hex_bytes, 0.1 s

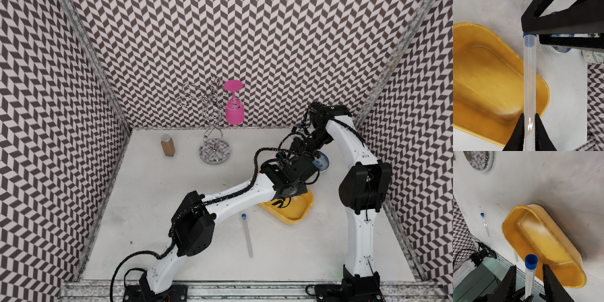R 234 718 526, -53 84 -11, 84 54 7, 33. L 224 730 424, 38 81 44, 91 -42 1, 12. Camera 878, -1 78 63, 100 1 0

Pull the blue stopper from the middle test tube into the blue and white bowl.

800800800800800800A4A800800800800800800FFF
